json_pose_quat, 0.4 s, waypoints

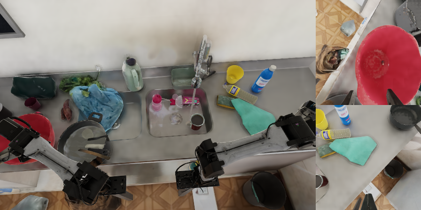R 110 -530 348, 47 -46 -76, -70 -71 0, 0. L 126 513 253, 5 63 -78, 80 44 41, 43. Camera -129 -40 988, 51 -2 -86, -7 -100 -2
{"right": {"position": [0.110, -0.530, 0.348], "rotation": [0.131, 0.867, -0.356, 0.324], "gripper": 0.000}, "left": {"position": [0.126, 0.513, 0.253], "rotation": [0.127, -0.431, -0.838, -0.308], "gripper": 0.043}}

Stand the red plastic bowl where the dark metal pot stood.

{"right": {"rotation": [0.132, 0.867, -0.356, 0.323]}, "left": {"position": [0.126, 0.513, 0.255], "rotation": [0.127, -0.431, -0.838, -0.311], "gripper": 0.044}}
